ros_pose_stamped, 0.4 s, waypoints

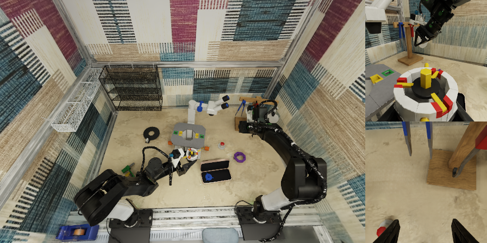R 421 -315 168, 64 -3 -77, -6 -100 -1, 62. L 228 16 189, 43 -90 0, -90 -43 0, 56. Camera -112 56 884, 63 -1 -77, -3 -100 -1
right_pose: {position: {x: 0.4213, y: -0.3146, z: 0.1675}, orientation: {x: 0.940, y: -0.032, z: 0.340, w: 0.005}}
right_gripper: {position: 0.0620}
left_pose: {position: {x: 0.2276, y: 0.0163, z: 0.1889}, orientation: {x: 0.598, y: -0.377, z: 0.598, w: 0.378}}
left_gripper: {position: 0.0558}

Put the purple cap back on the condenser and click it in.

right_pose: {position: {x: 0.3633, y: -0.3156, z: 0.1342}, orientation: {x: 0.912, y: 0.086, z: 0.398, w: -0.052}}
right_gripper: {position: 0.0687}
left_pose: {position: {x: 0.2276, y: 0.0163, z: 0.1889}, orientation: {x: 0.599, y: -0.377, z: 0.597, w: 0.378}}
left_gripper: {position: 0.0495}
